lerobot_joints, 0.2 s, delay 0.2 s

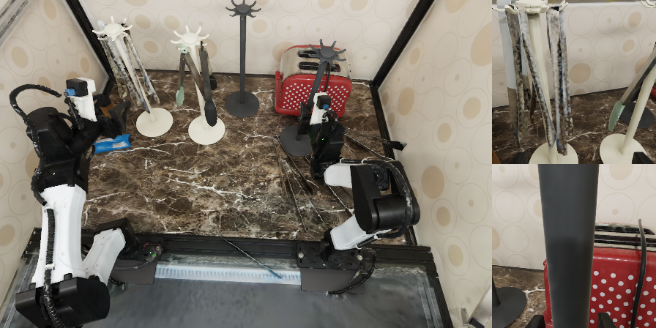R joints 10 89 29 60 1 -1, 426 -230 199, 99 16 -1, 16 -99 0, 37. L joints 18 43 43 -10 32 5, 301 310 321, 96 -25 -15, -25 -97 1, 72. Camera -158 -40 862, 48 0 -88, 4 -100 2
{"right_j1.pos": 10.4, "right_j2.pos": 89.1, "right_j3.pos": 29.1, "right_j4.pos": 59.9, "right_j5.pos": 0.9, "right_j6.pos": -0.6, "right_grip.pos": 41, "left_j1.pos": 17.6, "left_j2.pos": 43.4, "left_j3.pos": 43.3, "left_j4.pos": -9.6, "left_j5.pos": 31.9, "left_j6.pos": 5.4, "left_grip.pos": 80}

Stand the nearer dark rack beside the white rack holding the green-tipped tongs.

{"right_j1.pos": 10.0, "right_j2.pos": 88.0, "right_j3.pos": 28.0, "right_j4.pos": 59.8, "right_j5.pos": 0.5, "right_j6.pos": -0.6, "right_grip.pos": 26, "left_j1.pos": 17.7, "left_j2.pos": 43.4, "left_j3.pos": 43.3, "left_j4.pos": -9.6, "left_j5.pos": 31.9, "left_j6.pos": 5.4, "left_grip.pos": 80}
